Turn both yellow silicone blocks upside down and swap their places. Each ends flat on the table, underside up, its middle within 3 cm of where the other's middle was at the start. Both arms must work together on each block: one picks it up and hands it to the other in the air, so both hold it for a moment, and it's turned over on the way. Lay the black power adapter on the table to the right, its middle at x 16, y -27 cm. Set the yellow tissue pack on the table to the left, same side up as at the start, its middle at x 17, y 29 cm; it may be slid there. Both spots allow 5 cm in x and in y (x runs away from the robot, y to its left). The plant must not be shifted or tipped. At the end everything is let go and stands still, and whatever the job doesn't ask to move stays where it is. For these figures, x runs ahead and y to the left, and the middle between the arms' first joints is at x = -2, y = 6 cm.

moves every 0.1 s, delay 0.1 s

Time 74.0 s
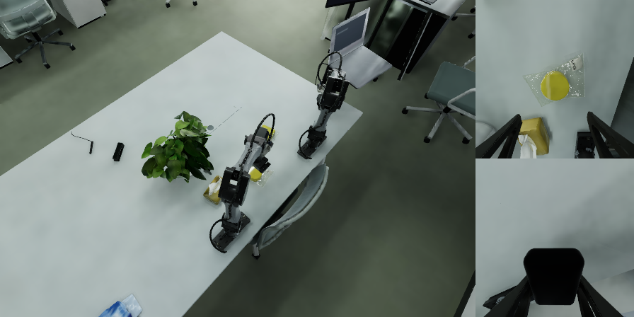C560 R628814517503600502597496525058 L523801415505599513574505433092

R462505477495505499500
R463506476495505499500
R463506476496505499500
R465506476496506499500
R466506476496506499500
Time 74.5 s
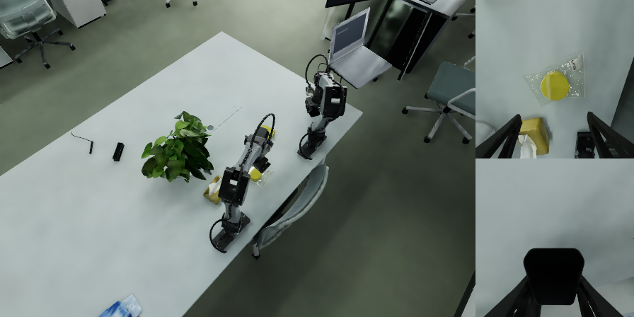C560 R611814510503600501597497526058 L523801415505599513574505433092

R466506476496506499500
R466506476497506499500
R467506476497506500500
R467506476497506500500
R468507477497507500500
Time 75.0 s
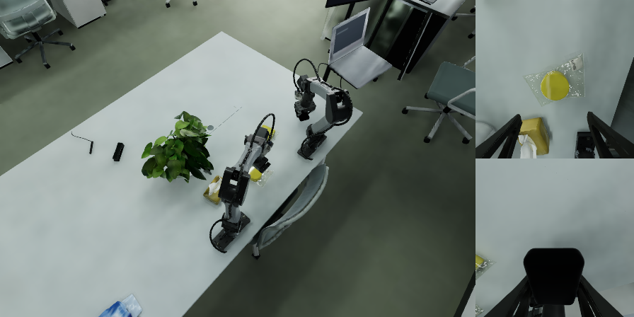C560 R595814503502600502596497527058 L523801415505599513574505432092

R467510477497506499500
R468512478498507499500
R470517481498507499500
R472522484498507499500
R481529490498507499500
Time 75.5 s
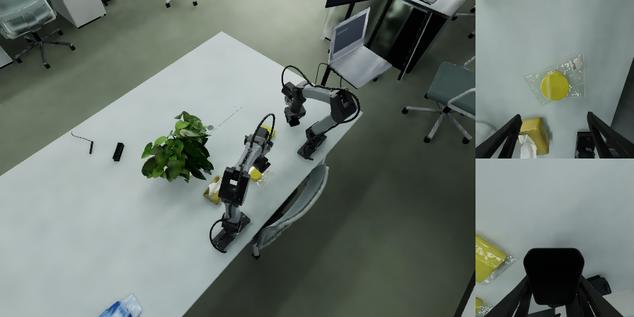C560 R580816494502600501596498528058 L523801415505599513574505432092

R488534494499507499500
R495532499500506500500
R497529502501504500500
R497521504
R498516503
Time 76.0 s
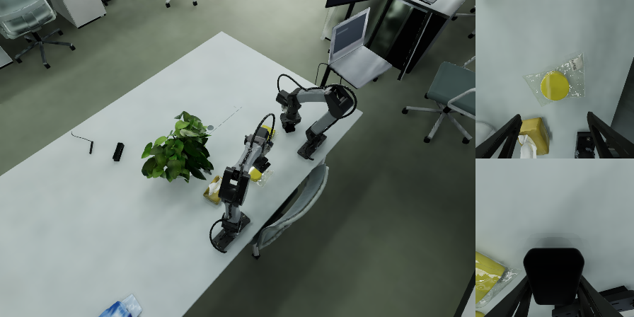C560 R576826491502600499597498523058 L523801415505599513574505432092

R499512502
R501510500
R503509499499500498536
R504508498499500498536
R504508498498500497522
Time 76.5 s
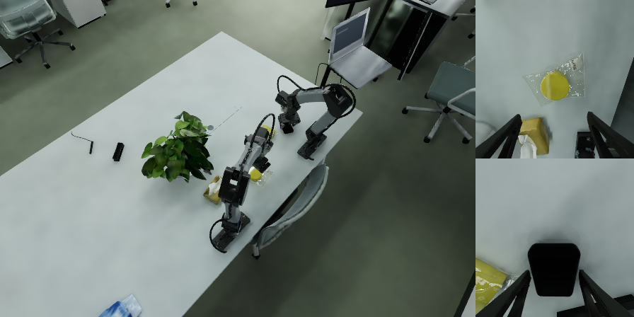C560 R575828493500600501598499522081 L523801415505599513574505432092

R504507497498500497500
R503505498
R502502499
hold
hold
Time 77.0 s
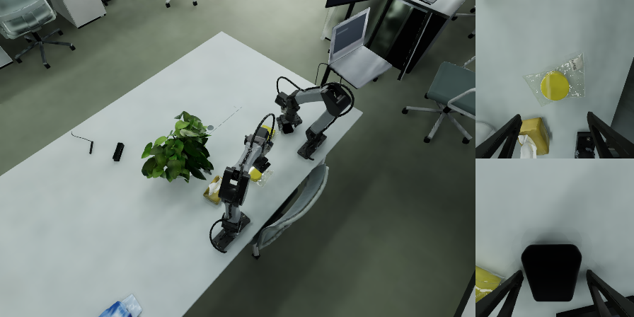C560 R576829492502600499598498522092 L523801415505599513574505432092

R501497500502500502500
R501494501504500503500
R500485501507500507500
R498476503510500510500
R500463502508500508500
R502455499505500504500
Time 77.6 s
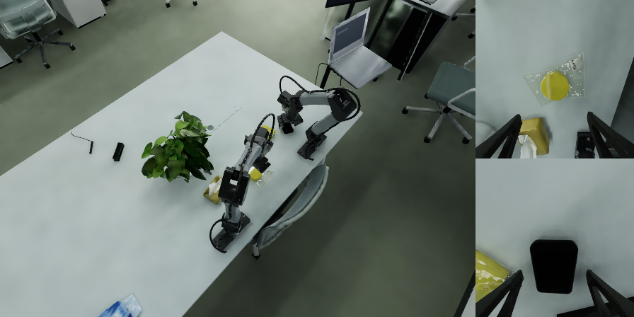C560 R575825493494600507597504522092 L523801415505599513574505432092

R504448497
R504443497
R507453495
R509465493498500497500
R510481493497500497500
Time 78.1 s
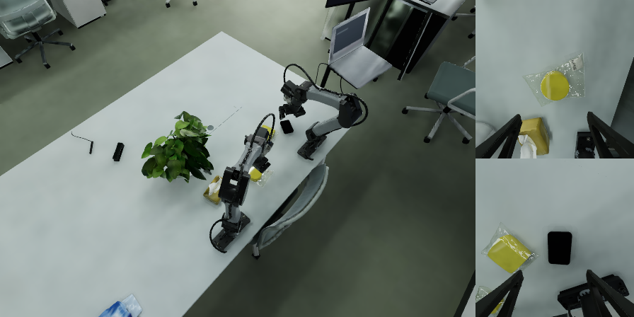C560 R574806493490599511597508522092 L523801415505599513574505432092

R508489495498500497500
R504493498
R502493500
R500493502
R499493503
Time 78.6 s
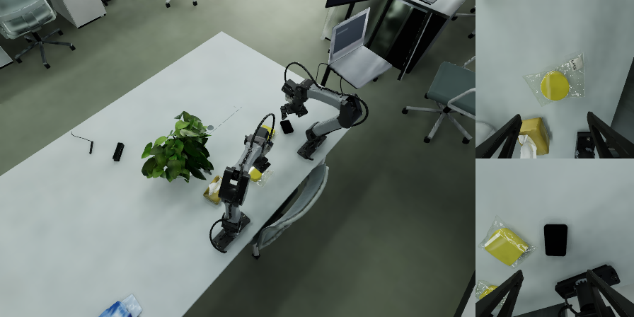C560 R576804491493599508597505522092 L523801415505599513574505432092

R499494503
R500496502
R501498501
hold
hold
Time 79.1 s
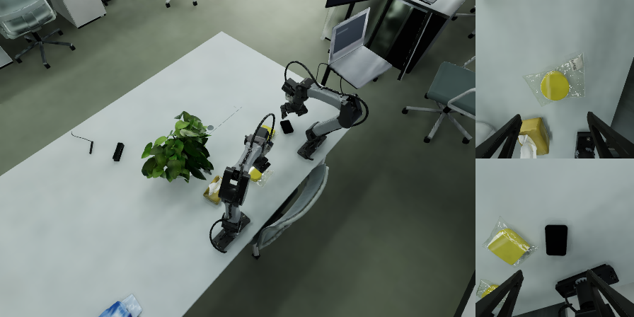C560 R576803492493599509597505522092 L523801415505599513574505432092

hold
hold
hold
hold
hold
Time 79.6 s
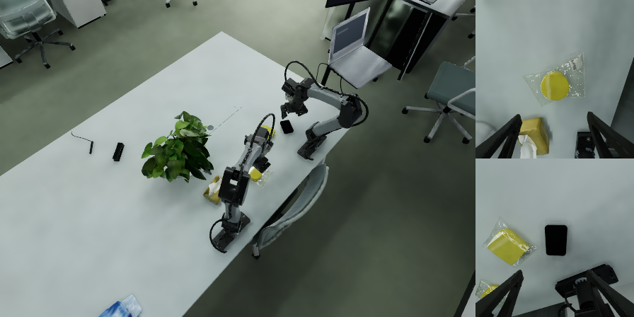C560 R576803492493599509597505522092 L523801415505599513574505432092

hold
hold
hold
hold
hold
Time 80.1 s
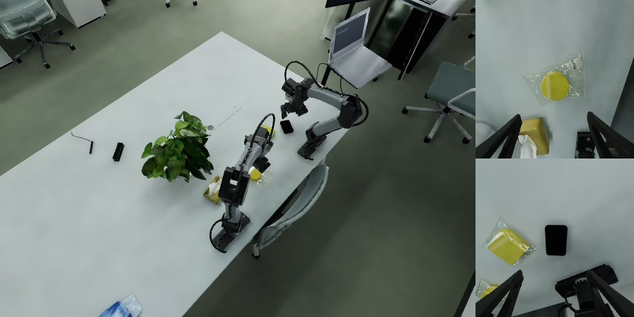C560 R576803492493599509597505523092 L523801415505599513574505432092

hold
hold
hold
hold
hold
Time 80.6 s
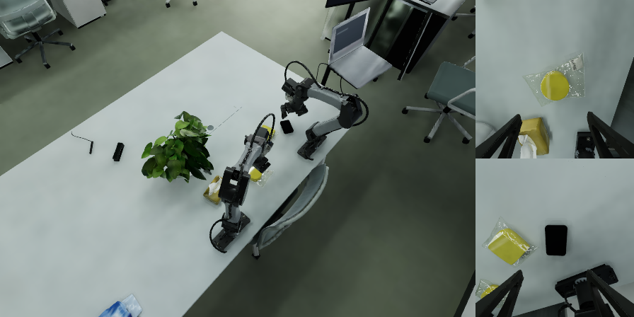C560 R576803492493599509597505523092 L523801415505599513574505432092

done
